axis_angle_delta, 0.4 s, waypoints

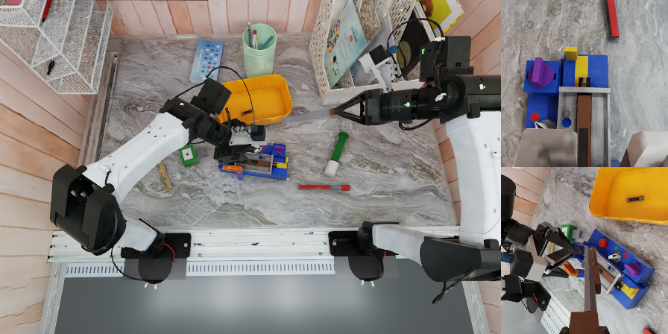R 268 -176 301, 25 77 -59, 38 -64 -67, 18. L 240 31 138, -11 -64 -76, -99 13 3, 56. Camera -18 20 808, 30 1 -95, -1 -100 -1

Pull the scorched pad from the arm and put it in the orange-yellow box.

right position: 8.1 7.7 1.1; rotation: -0.26 -0.81 0.53 39.3; gripper: 1.5
left position: -0.1 5.8 3.7; rotation: -0.75 -0.40 -0.53 3.6; gripper: 5.6
